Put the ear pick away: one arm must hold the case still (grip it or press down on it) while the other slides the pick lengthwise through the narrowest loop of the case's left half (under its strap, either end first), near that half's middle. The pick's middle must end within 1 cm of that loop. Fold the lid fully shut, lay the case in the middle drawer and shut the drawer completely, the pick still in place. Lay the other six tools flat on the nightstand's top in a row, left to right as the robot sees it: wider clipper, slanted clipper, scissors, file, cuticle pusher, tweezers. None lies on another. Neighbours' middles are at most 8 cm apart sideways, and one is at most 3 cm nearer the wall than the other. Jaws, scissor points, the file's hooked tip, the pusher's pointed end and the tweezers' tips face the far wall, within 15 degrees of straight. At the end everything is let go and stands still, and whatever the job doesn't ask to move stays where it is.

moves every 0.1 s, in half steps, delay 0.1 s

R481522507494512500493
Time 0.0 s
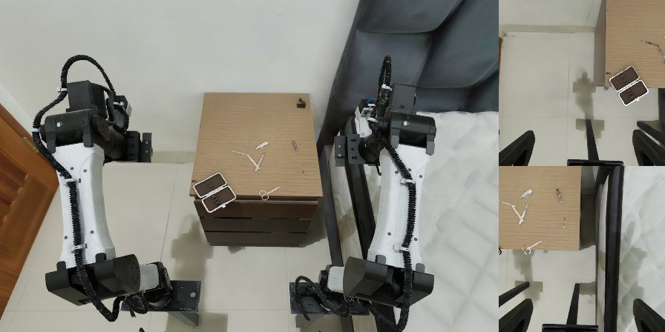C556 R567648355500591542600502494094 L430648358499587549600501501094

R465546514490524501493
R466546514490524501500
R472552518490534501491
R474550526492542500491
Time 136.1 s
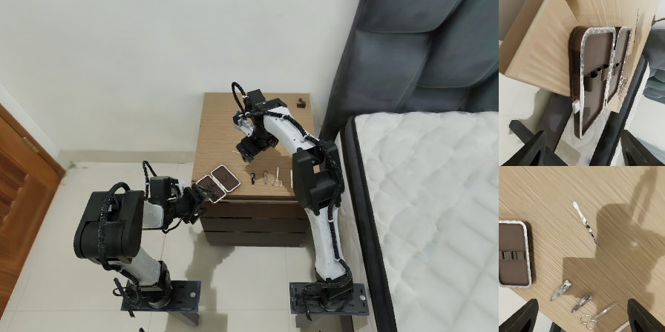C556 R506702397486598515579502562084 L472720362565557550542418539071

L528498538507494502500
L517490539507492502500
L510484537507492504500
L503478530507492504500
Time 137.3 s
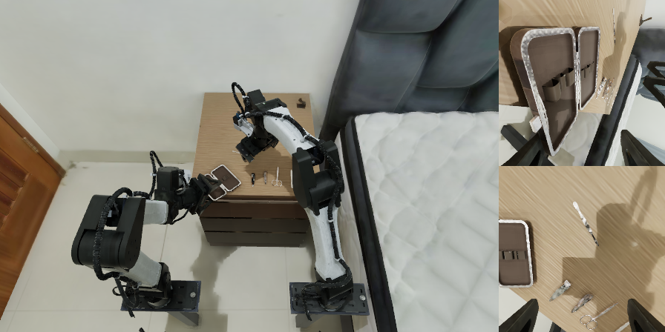C556 R506702397486598515579502562084 L476712367565555552542416536071

L508456512
L511460516
L511460518
L514464519501496504500
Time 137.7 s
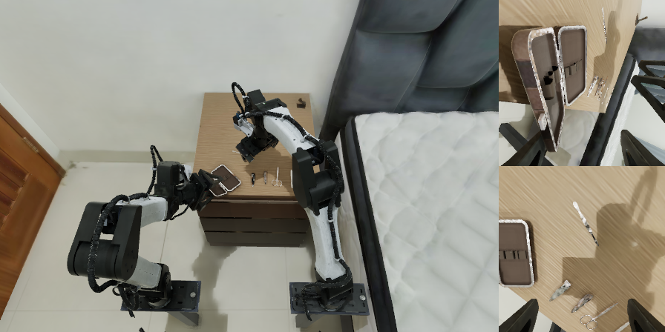C556 R506702397486598515579502562084 L478708368566556551542417537071

L516464520503494503500
L519466524503494503500
L520466527505494503500
L524470533505494503500
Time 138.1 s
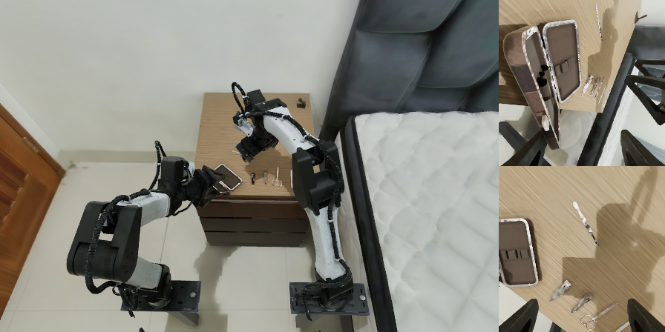C556 R506702397486598515579502562084 L481705370566556550542417537071

L525478537505494503500
L527488536503494503500
L527496536501494502500
L520492532503492503500
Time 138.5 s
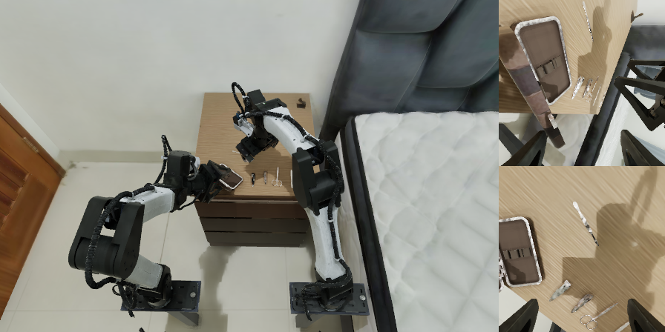C556 R506702397486598515579502562084 L485703373566557550543418537071

L518488534507492502500
L516484535509492502500
L519486536509494502500
L516484535509494502500
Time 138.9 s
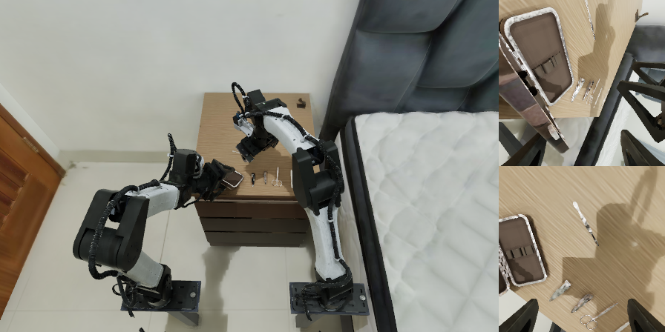C556 R506702397486598515579502562084 L487705374565558549543419539071

L516482535509494502500
L516484533509494502500
L516484533508494500500
L512484528510494499500
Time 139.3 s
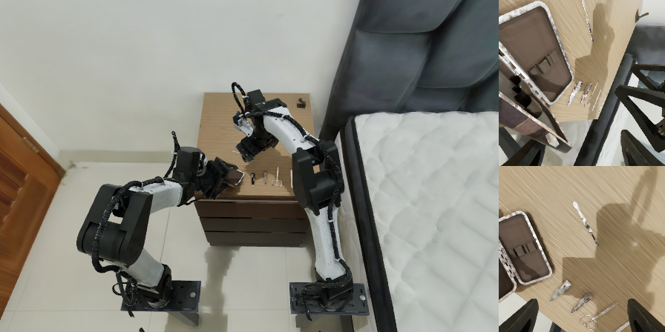C556 R506702397486598515579502562084 L489705376565558549543419539071

L509484524511494501500
L507482523511494501500
L506484521509494502500
L506484521509494502500
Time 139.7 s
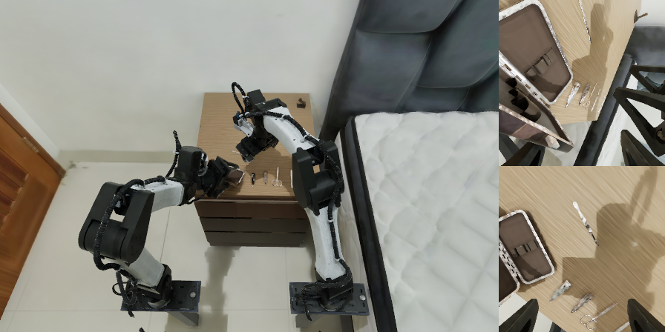C556 R506702397486598515579502562084 L490705377565558549543418539071

L506484521509494502500
L504486520506496500500
L502488514506496500500
L500494508
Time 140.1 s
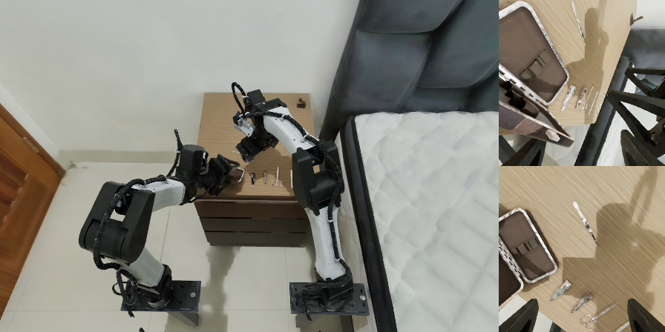C556 R506702397486598515579502562084 L491704379564557552543418537071

hold
hold
hold
hold
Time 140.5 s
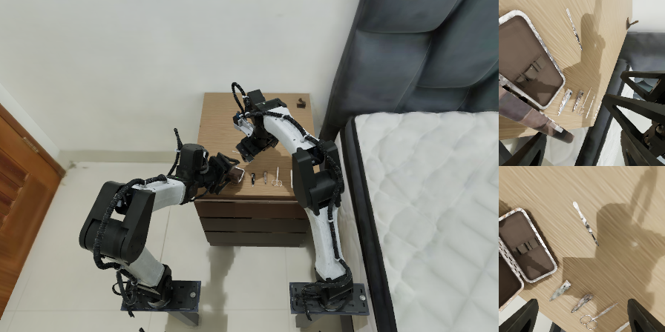C556 R506702397486598515579502562084 L491703380563556554543417536071

L499502496
L499502496
L499502496
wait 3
L498496501
L497490505
L497486511
L497480518
L500480521
L500486523
L500498523
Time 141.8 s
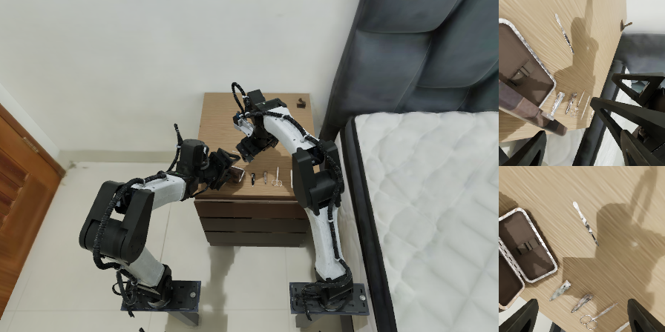C556 R506702397486598515579502562084 L492699383563554555542416535071

L501508525492502502500
L503514524492502502500
R496500499 L503510526
R495500497 L502504520
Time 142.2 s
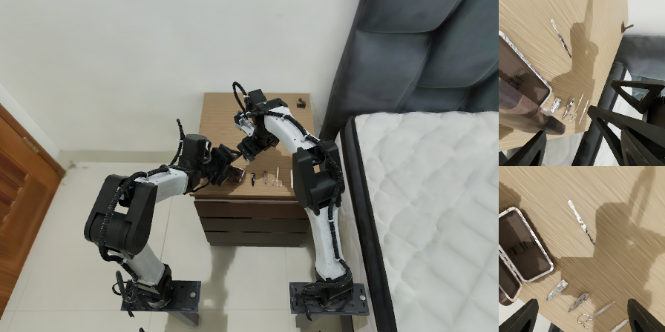C556 R507702398487598516579501561084 L493700386563556553543417537071

R493500498 L503502518
R491500496 L503502518
R491500496 L505502524
R491500496 L504498520
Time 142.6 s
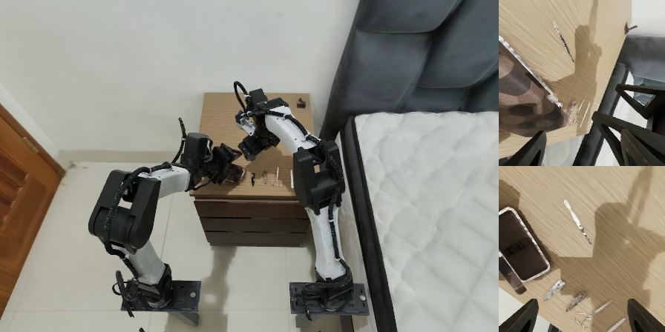C556 R508702398488598516580500560084 L493702388563558552543418538071

R490502495 L506496521
R490502495 L507496523505502496500
R492502494 L507494523505502496500
R492502494 L505490524507502496500
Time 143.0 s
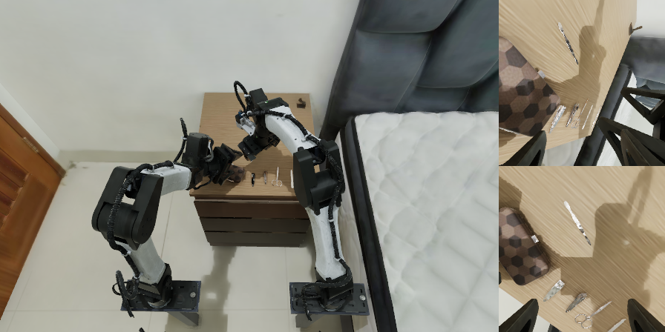C556 R508702398487598516580500561084 L493704389562559551544419540071

R495502495 L506480521509502495500
R496502495 L506478521509502495500
R496502495 L506478521509502495500
R496502495 L506478521509502495500
R496502495 L507478519509502495500
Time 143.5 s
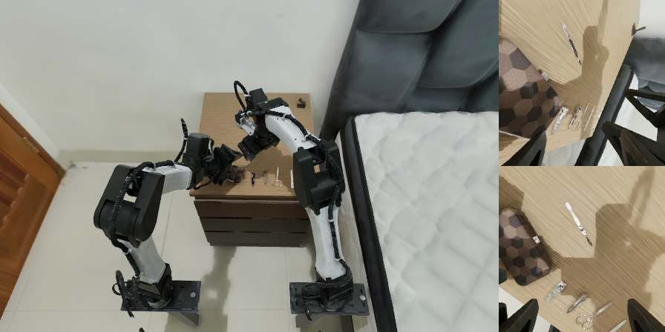C556 R507702398486598517579501561084 L493705389562560551544420541071

R498502492 L507478517510504497500
R499504490 L506478513510502497500
R501504487 L506478513510502497500
R501504487 L505480511508502498500
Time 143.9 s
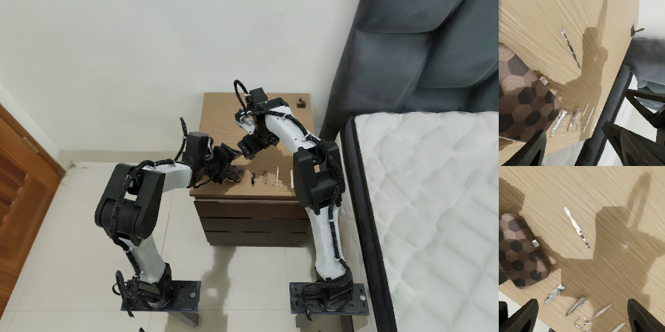C556 R507702399486597518580500560084 L493705390562559551543420540071

R501504487 L505480511508502498500
R501504487 L505480509508502498500
R500504485 L505480509508500498500
R498504486 L505480509507500496500
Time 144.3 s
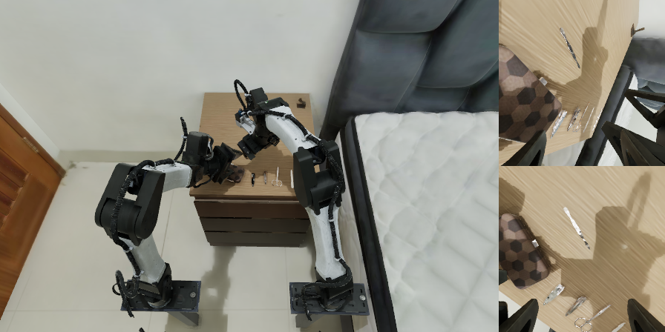C556 R507702399486597518580500560084 L493705390562559551544419540071

R500504485 L505482509507500496500
R499504488 L505482509507500496500
R501504487 L505482509507500496500
R501504487 L505482509507500496500
R498504486 L505482509507500496500
R500504485 L504482507507500496500
R501504487 L504482507508500498500
R500504485 L504484507508500498500
R498504486 L504484507505500496500
R498504486 L504484507506500498500
R498504486 L504484507506500498500
R498504486 L504484507506500498500
R498504486 L504484507506500498500
R498504486 L504484507505500496500
R500504485 L485486484506500498500
R498504486 L468490459506500498500
R498504486 L416486455506502498500
R501504487 L371486450
R503502497 L338522442492502502500
R517500516507504496500 L333584417471504508500
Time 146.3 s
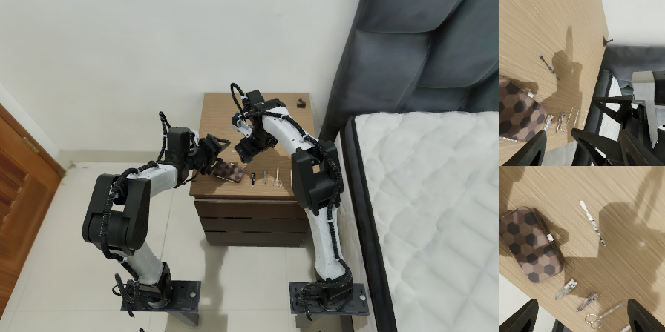C556 R504702395484598512578505563084 L480691394564545562539411525071

R526500526510506497500 L363636394441502504500
R526498526510506497500 L395660380418500498500
R520494527512506497500 L432664380406496492493
R512490526512504499500 L455658386398492486493
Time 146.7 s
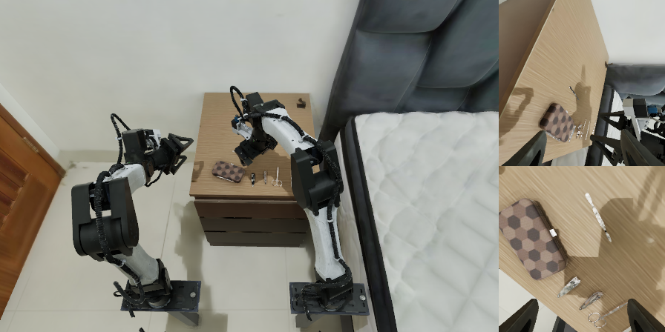C556 R505703394484598510578506562084 L453693395558547567541413527070

R482490509510486499500 L473650385394488480491
R460492493508470500500 L478644381391486477494
R444496479504456499500 L486640377390484473492
R432500472504450501500 L489638374388484472494
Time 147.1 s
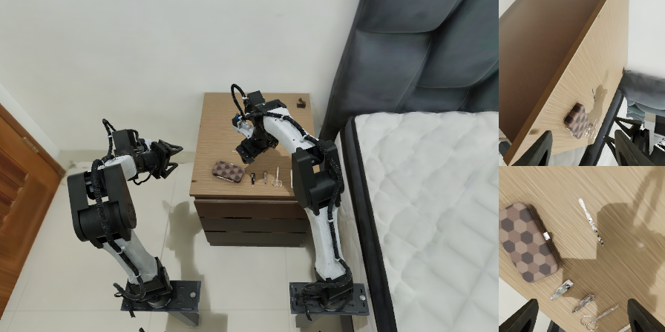C556 R505703396485598513575503566084 L444702394556559558535419547059

R422504468502444501500 L494636371387486468491
R422510468501444502500 L499632367386486464494
R430524472499450504500 L504628362385486460491
R438536474497456505500 L511622357383488456494
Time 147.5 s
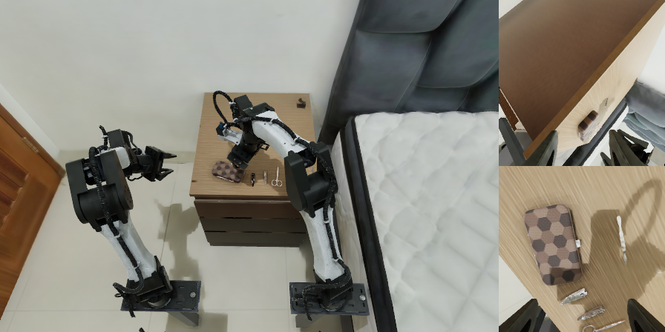C556 R496704392484598512556499583084 L438712394558567547526431567048

R455528482495470505500 L519616355383490448490
R468520488496482507500 L527610353383492442492
R476512490495490505500 L536606348386496435489
R479506492496492507500 L543596346388500428493
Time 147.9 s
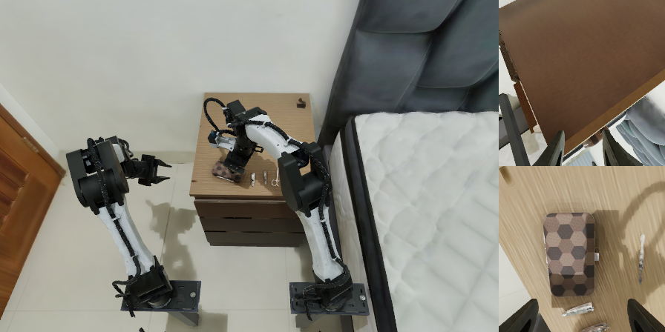C556 R492708390483598509544499590084 L432726393564569532514448584035

R481506491495494505500 L554586347395504424490
R481506491495496505500 L560572347400506420493
R483506492495496505500 L567560350407508421491
R486504494 L571550357411508422494
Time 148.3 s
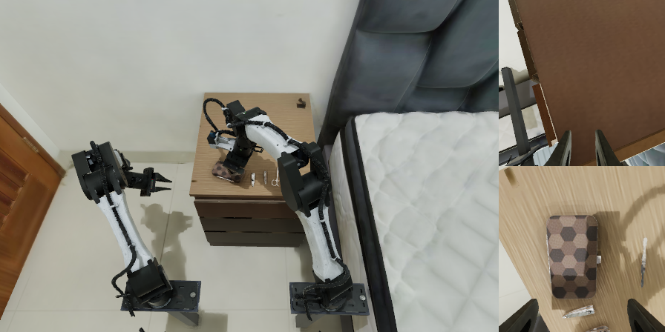C556 R491708389481598508543501590084 L429745389577561517507465593022

R491500496 L579550363416508424493
R494496502 L586552365420508425500
R499494502 L596556371423506435500
R499496504 L602556377426504444500
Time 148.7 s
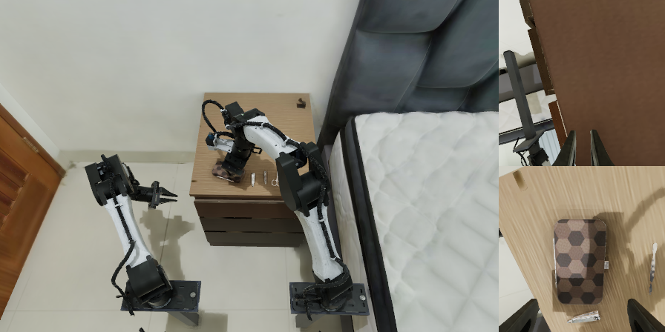C556 R490709388480598506541503591084 L433763385588547508506472596014

R499496504 L601536388428502452500
R499496504 L600524399432502457500
L583498405435502462500
L563480407436500466500
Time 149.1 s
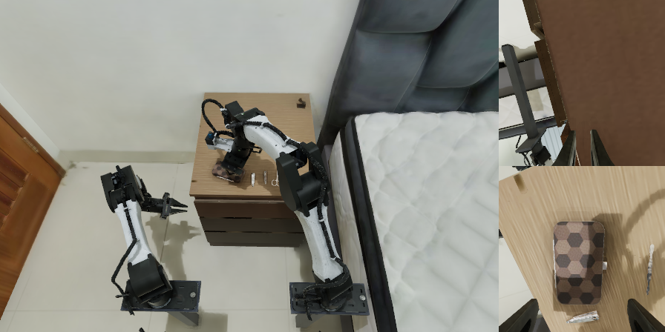C556 R490708389479598507541503591084 L441776381591540505506475597014

L548468407435500469500
L543466404433500469500
L543466402433500469500
L545466402431500470500
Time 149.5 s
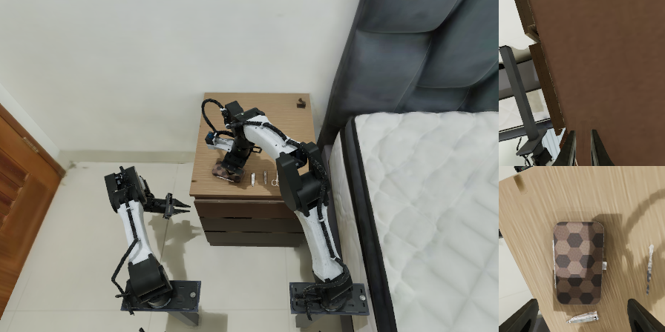C556 R490708389479598507541503591084 L442777382592539505506473596014

L543464402431500470500
L539462412435500471500
L530454431443500475500
L521448450452500478500
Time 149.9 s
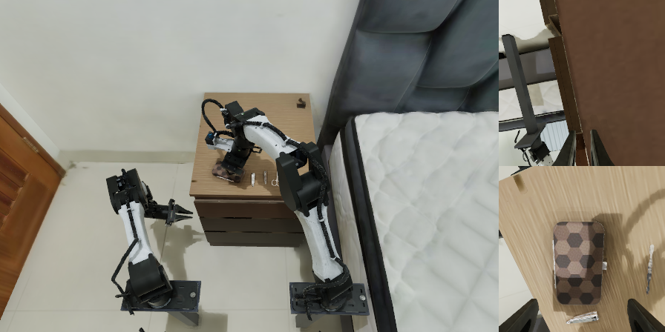C556 R490708389479598507541503591084 L445779375594535502505483598014

L515444466460500482500
L511448474464500483500
L510452476467500487500
L507456481471500487500
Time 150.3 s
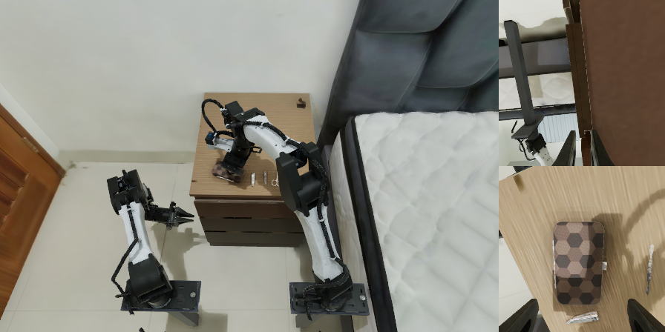C556 R490708389479598507541503591084 L447777372595532499504491599014

L506462486476500490500
L505466488481500491500
L504470493483500492500
L503474495488500495500
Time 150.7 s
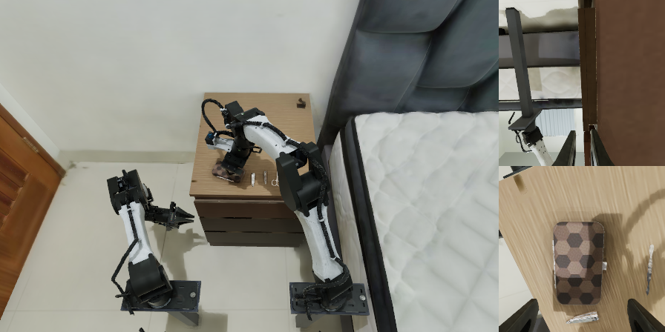C556 R490708389479598507541503591084 L447775370596529497504497600014

L499480498491500496500
L498486501
L497490505
L498494507
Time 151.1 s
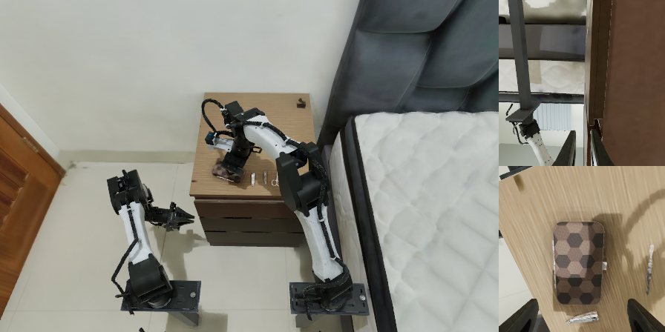C556 R490708389479598507541503591084 L448773369596526495504503600014

L496496507
L496496507
L495498505
L499500504
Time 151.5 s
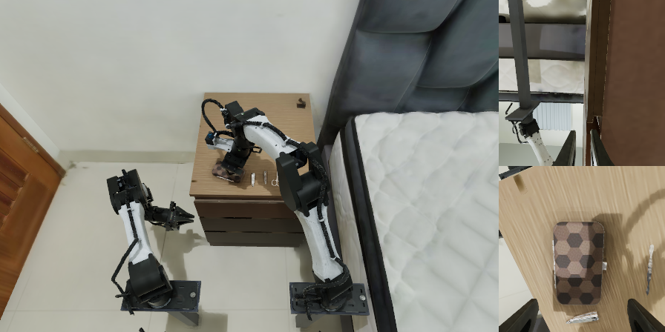C556 R490708389479598507541503591084 L448772370596526495504503600014

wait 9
R499516496 L505502505
R498530494 L510502507502498501500
R498530494 L510502507
R500540492 L515502508
